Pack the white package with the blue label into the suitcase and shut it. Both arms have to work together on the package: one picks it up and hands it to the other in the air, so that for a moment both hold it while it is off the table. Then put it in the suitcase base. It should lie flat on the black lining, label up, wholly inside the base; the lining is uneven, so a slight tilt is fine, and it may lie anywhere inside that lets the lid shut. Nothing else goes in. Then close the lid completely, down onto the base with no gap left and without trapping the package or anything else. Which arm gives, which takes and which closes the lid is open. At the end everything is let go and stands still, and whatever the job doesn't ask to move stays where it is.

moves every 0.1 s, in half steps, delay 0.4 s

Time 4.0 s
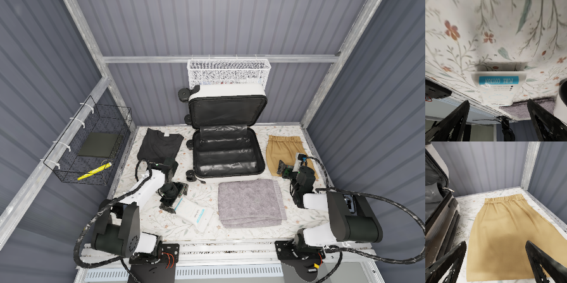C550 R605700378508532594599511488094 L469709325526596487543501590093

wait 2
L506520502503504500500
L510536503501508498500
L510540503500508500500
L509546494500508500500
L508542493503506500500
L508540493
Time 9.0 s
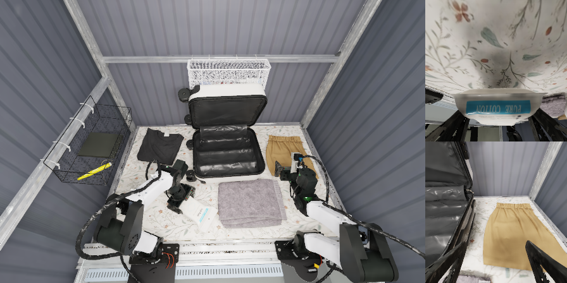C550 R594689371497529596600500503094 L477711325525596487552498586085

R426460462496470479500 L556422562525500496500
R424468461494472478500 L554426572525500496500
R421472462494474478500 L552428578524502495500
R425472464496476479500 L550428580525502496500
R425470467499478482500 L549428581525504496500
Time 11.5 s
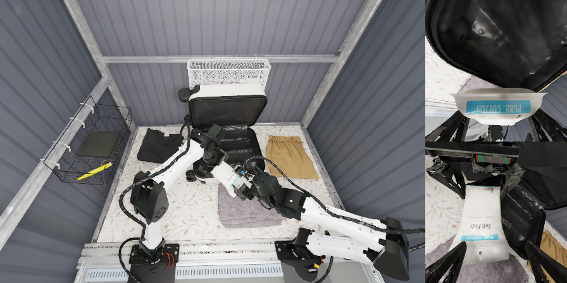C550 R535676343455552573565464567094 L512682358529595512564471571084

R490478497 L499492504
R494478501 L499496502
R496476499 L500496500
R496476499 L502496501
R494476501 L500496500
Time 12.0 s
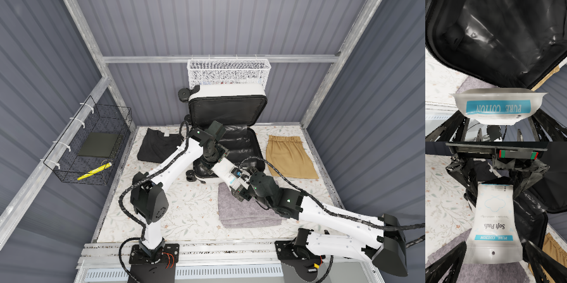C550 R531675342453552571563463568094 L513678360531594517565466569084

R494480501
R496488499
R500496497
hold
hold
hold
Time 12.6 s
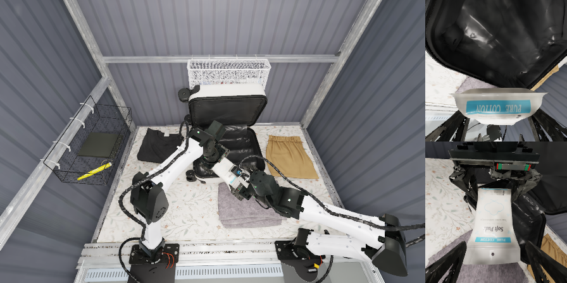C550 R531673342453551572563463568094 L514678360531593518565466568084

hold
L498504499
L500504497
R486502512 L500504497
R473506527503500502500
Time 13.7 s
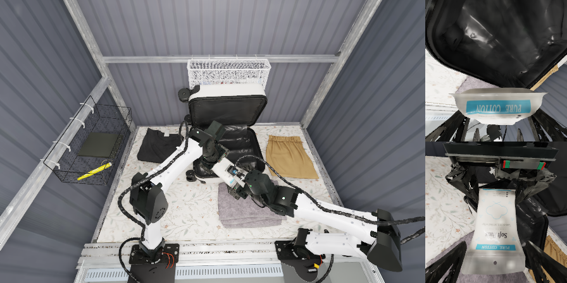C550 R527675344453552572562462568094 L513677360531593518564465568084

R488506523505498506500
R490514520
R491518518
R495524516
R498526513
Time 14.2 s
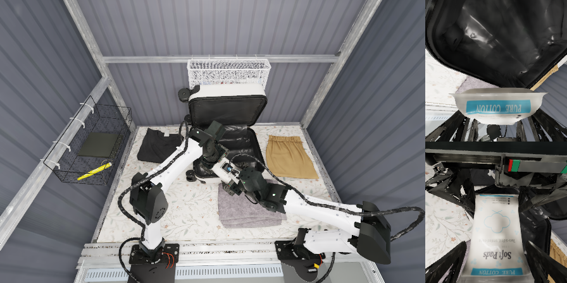C550 R523677349454549573564462566094 L513677360531593518564465568084

R498526509
R501528506
R504530505
R504530505497498498495
R502528504497498498495
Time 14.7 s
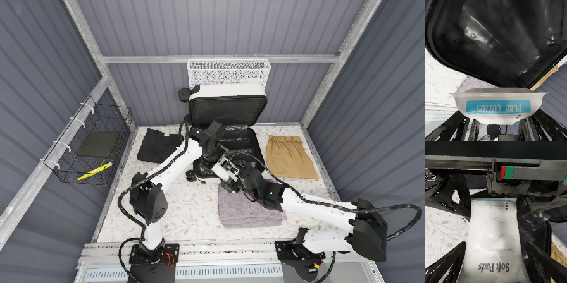C550 R522677352452547574565462566094 L513677360531593518564465568084

R503526502497498498491
R505526504500500497491
R505524504500500497491
R506522505500500497491
R508522503498500496491
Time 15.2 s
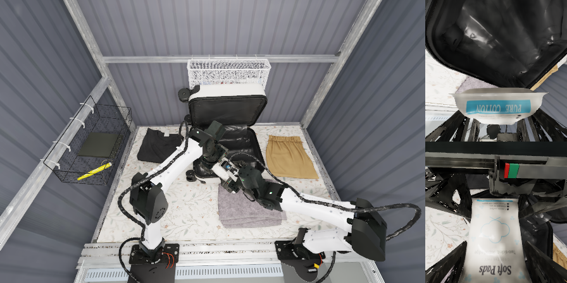C550 R521677352452547574565462566088 L513677360531593518564465568084

R509520502496500495491
R507518500496502495495
R507518500495502494495 L502498497
R507518500496502495495 L502500497
R508516499496502495506 L502500497
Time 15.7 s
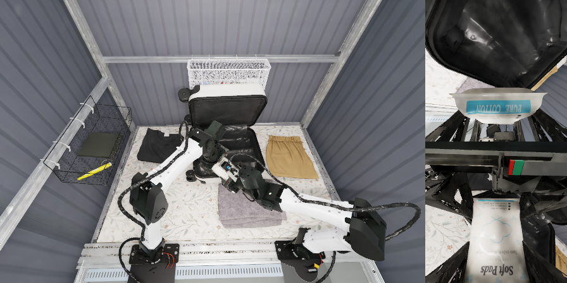C550 R521678353450545574564463567077 L513678361530593519564465568084

R508516499496502495500 L502498497
R508516499496502495500 L502498497
R508514499496502495500 L502500497
R508514499496502495500 L502500497
R507514498496502495500 L502500497
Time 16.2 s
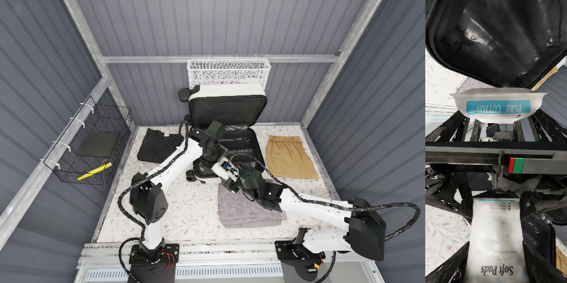C550 R521678353450545574564463567077 L513678361530593519564465569084

R507514498496502495500 L502500497
R507514498496502495500
R507512498496502495500
R506512499496502495500
R506512499
R506510499
R504508498
R503506500
R503504500 L498500503
L496500505
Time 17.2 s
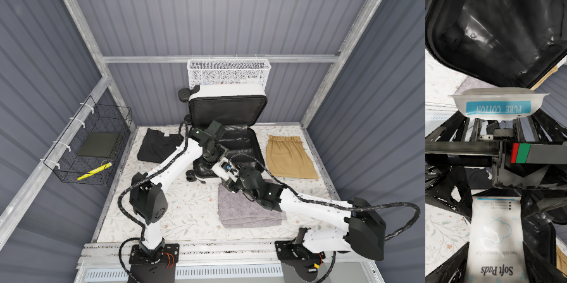C550 R521679353450546574564463567077 L513678360532593518564465569084

L496498505
L496498505
R500500500500500500517 L496498505
R500500500500500500517 L496498505
R499494502502500501511 L497498508
R485466504509498512500 L498500506
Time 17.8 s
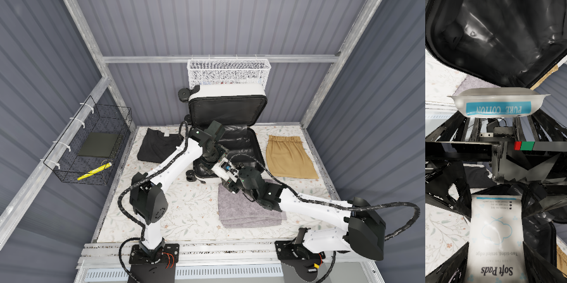C550 R521680353451547573564463567077 L514678360532593517564466569084

R482458504511496516500 L498500506
R480458503511496516500 L499502504
R481464506509496514500 L499502504
R481470508509496514500 L499502504
R482474511509496514500 L499502504
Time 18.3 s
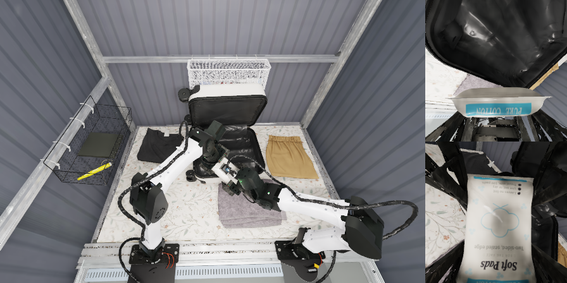C550 R524685352456554572563461567093 L514677359532593517565465568084

R480480513509496514500 L500504503
R482484514508496513500 L500504503
R480484513508494513495
R480482510507494510495 L501504498
R480482507507494510491 L501504498
R481480506506494509491 L501504496
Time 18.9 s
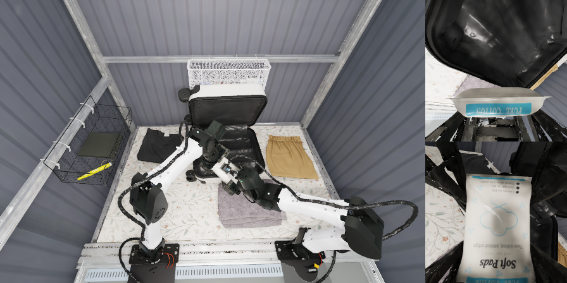C550 R524685353456552573564461567093 L514677360532593518565465568084

R481480506506494509491 L501504496
R481480506506494509495 L500504497
R481480506506496509495 L500504497
R484480505507496508495 L501504496
R485480504507498508506 L504504495
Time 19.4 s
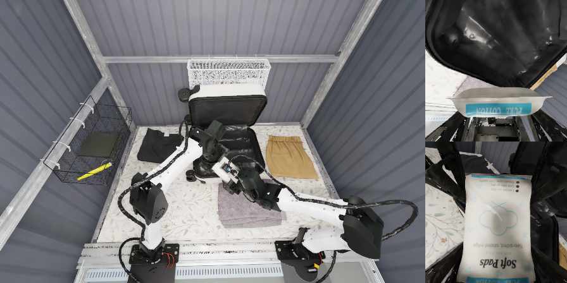C550 R524686353455552573564461566089 L514677361531593519565465568084

R488480503507498508500 L504504495
R489480502505498506500 L502504497
R492480504505498506500 L502504497
R492482504505498506500 L502504497
R492482504505500506500 L504504495
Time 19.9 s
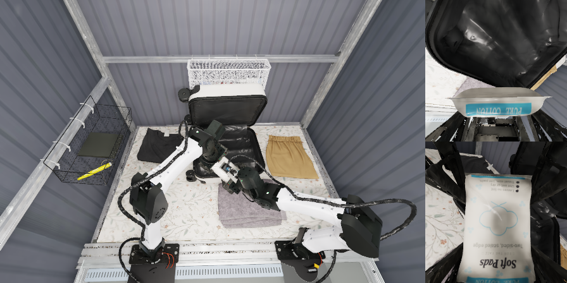C550 R524686354455551573564462567089 L513677361531593519564465568084

R493482502505500506500 L504504495
R493484502504500505500 L504504495
R495484504504500505500 L504504495
R495484504504500505500 L504504495
R496486502504500505500 L504504495
R496486502 L504504495
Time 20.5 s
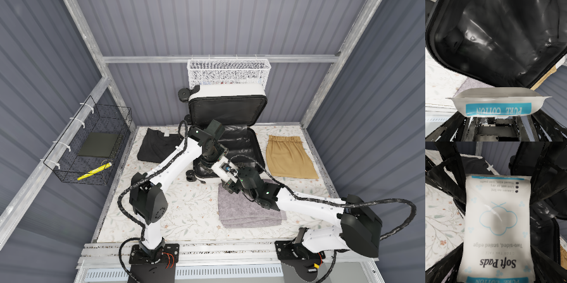C550 R523686354454550573564461567088 L513677361531593519564465568084

R496488502 L504504495
R497490500 L504504495
R498494499500500503506 L502502494
L502502494
R502502497498500499506 L501502496
R504504498 L501502496
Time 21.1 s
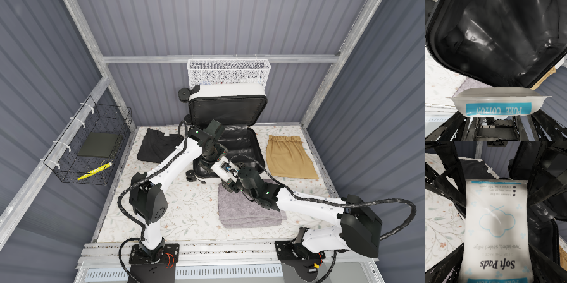C550 R523684355453548574564461566086 L513677361531593519563465569084

R504504498497502498506 L501500496
R504504498 L501500496
R504504498497500498506 L501500496
R504504498 L501500496
R504504498 L501500496
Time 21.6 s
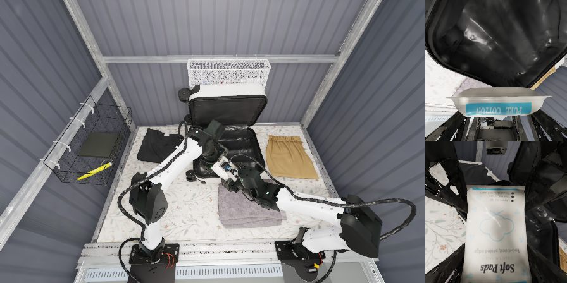C550 R522683355452547574565462566082 L513677361531593519563465569083

R504504498
R503504500
R503504500
hold
L497500500500502500514
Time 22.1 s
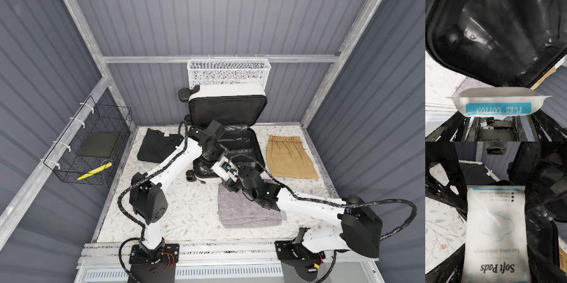C550 R522683355452547574565462566081 L513677361532593519563465569083

L497500500500502500510
L498500503500500500507
R504506501 L491498516504494501500
R506510499 L489498522506490502500
R506510499 L489498522506490502500
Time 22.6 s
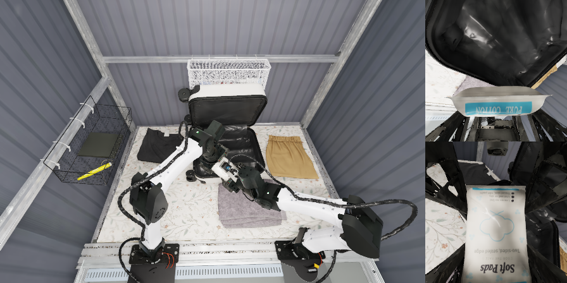C550 R522683354451547573564462567081 L514677360532593517565466568089

R506510499 L485480516506492502500
R506510499 L483460510504492501500
R504510501 L460444500505496504500
R506510499 L438436489505500506500
R504510498 L442450487505500506500
R504508508494500495500 L428466479506506512500
R506506519490498493500 L411480472508510516500
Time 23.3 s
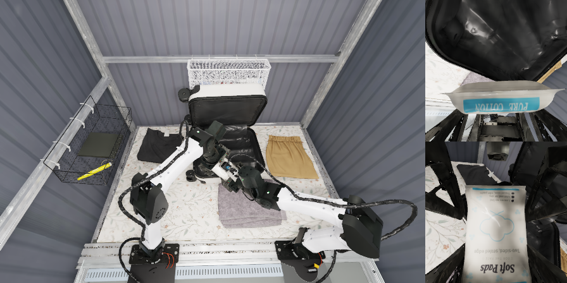C550 R522682354450547573564463567081 L514676358532594515566467567092

R503502527488494493500 L398494469508514519500
R497504540480486493500 L397504468509516522500
R493516542472478487500 L404506471512518521500
R494524545468474483500 L406510475512520521500
R489526522474474485500 L432502484511516516500
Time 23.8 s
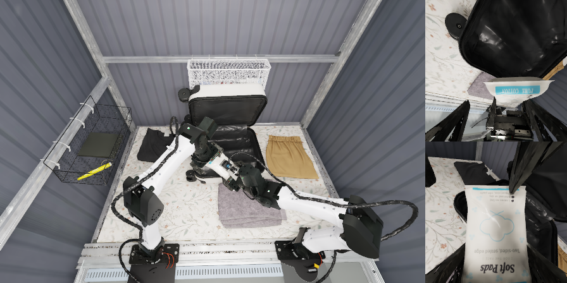C550 R523681357453548574565463566081 L503672356527595514569471566092

R489532514471472486500 L432502487511516516500
R491536518466470485500 L428504484511518518500
R491532533464470485500 L412512477510518520500
R494530521471476489500 L432502487511514516500
R494540511470472487500 L431502489512516517500
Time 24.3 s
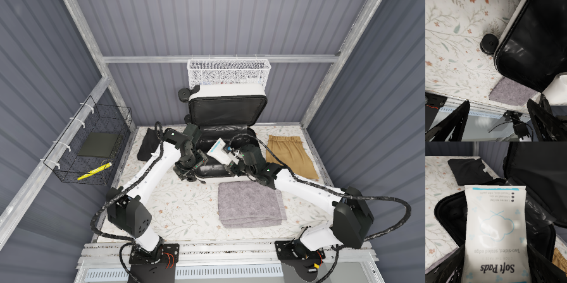C550 R525678369452557566562468572081 L486675350517598513578479559092

R496552512465470487500 L428506486511518518500
R491554528462468487500 L411514479512518521500
R497550518468476489500 L431504489512514517500
R498552509466474489500 L433504493512516517500
R497552508464472488500 L429508492513518520500
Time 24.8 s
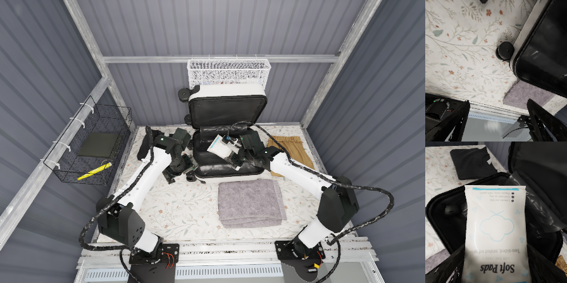C550 R525679378450569553554476581081 L473679346509599512585486551092

R495552524461470489500 L412516484510520523500
R501552508466474492500 L433506490511516518500
R507576498464476491500 L442502497512516517500
R503592490462474491500 L444504498512516517500
R496604489469478495500 L453504500510512513500
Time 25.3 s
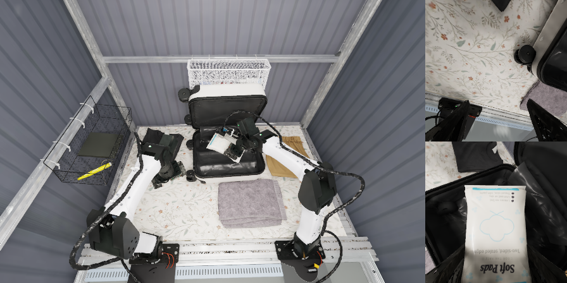C550 R524682389451578539545484588081 L459683341501599513589494544092

R494610478474480498500 L468496503510508510500
R499602464478486499500 L487492510511506508500
R495582474485488504500 L490492510511502506500
R490570483489488504500 L491492508509500504500
R489564484491490506500 L491492508509500504500
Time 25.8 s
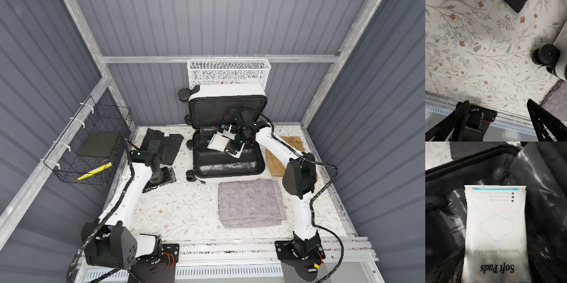C550 R526692396453584526538493592081 L449685338495599514593500537092

R490562483489490504500 L494494505508500503500
R493564480486490505500 L495496504
R493560480486490505500 L496500502
R493560480486490505500
R495556476486490502500
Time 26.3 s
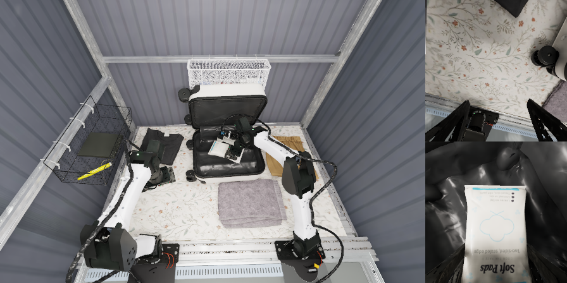C550 R526701394454586523537495593081 L448685339493598517594500535092

R495556476486490502500
R496556475486490502500
R496554475486490502514
R495552474486490502513
R496548475486490502508
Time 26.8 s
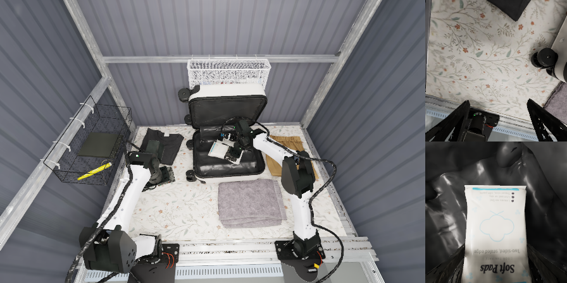C550 R526704395453585523536494593081 L448684339492598519594500535092

R496546472484490501500
R497548470483490502500
R497548470482490501500
R500544473484492501500
R500530480488496499500
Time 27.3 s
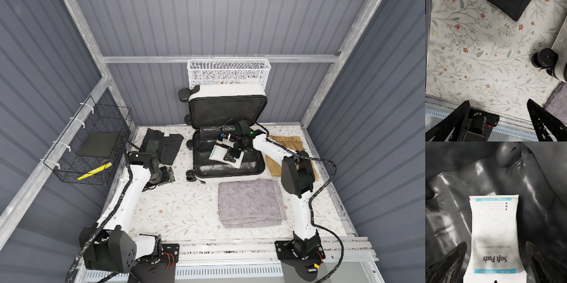C550 R526705395453585524536493593093 L448684339492598519594500535092

R502512484493498500500
R500500493
R500500493
R501500496
hold
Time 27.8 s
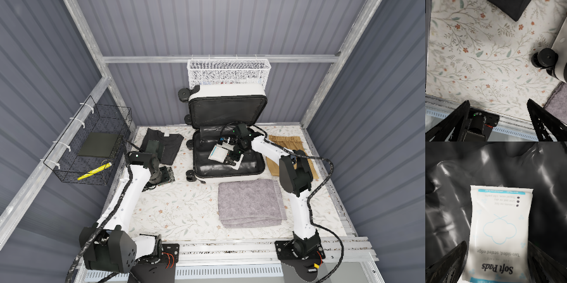C550 R525711393452586518533499594093 L448684339492598519594500535092

hold
hold
hold
hold
R496480505
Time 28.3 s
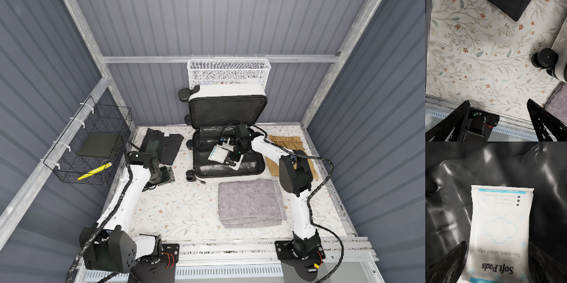C550 R525711392451586516533501595093 L448684339492598519594500535092

R491460506
R492428511505504504500
R491404518511508506500
R511404518518518513500
R528400519526528519500
R545390523535536523500
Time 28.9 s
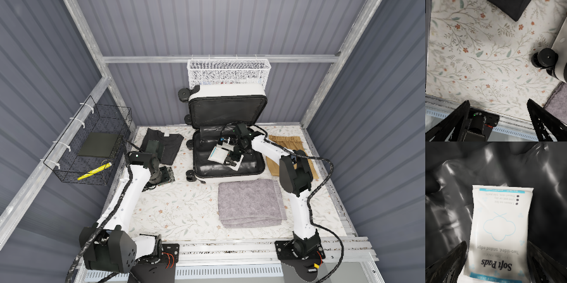C550 R525709391452586515533502595093 L448684339492598519594500535092

R547382540544540528500
R548380556550544530500
R547386557552544531500
R547386557552544531500
R547380557553546532500
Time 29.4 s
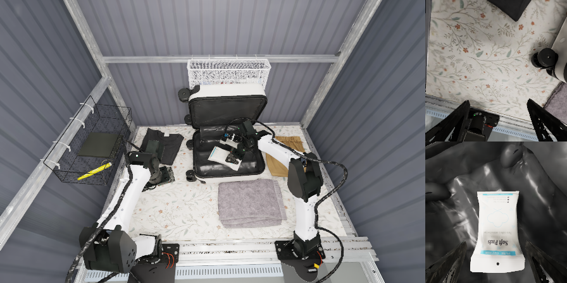C550 R529699390449582524542499591093 L448684339492598519594500535092

R549372559555546533500
R553368557557546535500
R555366556557546535500
R558364553557548535500
R560362550557548535500
